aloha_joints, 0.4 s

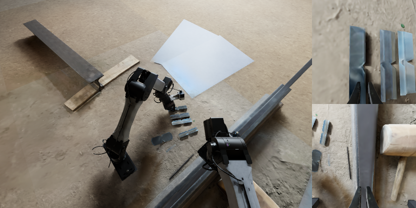R joints 54 122 123 -81 13 50, 292 25 273, 28 -1 -96, 5 -100 2, 10. L joints 23 138 83 -26 30 42, 440 405 17, 33 -41 -85, -42 -87 26, 14. Camera 12 16 902, 34 46 -82, 81 -59 0
[0.408, 2.411, 1.455, -0.455, 0.532, 0.739, 0.14, 0.945, 2.128, 2.138, -1.419, 0.235, 0.866, 0.10]

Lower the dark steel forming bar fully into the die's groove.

[0.428, 2.312, 1.457, -0.569, 0.535, 0.764, 0.14, 0.927, 2.144, 2.082, -1.373, 0.202, 0.852, 0.11]
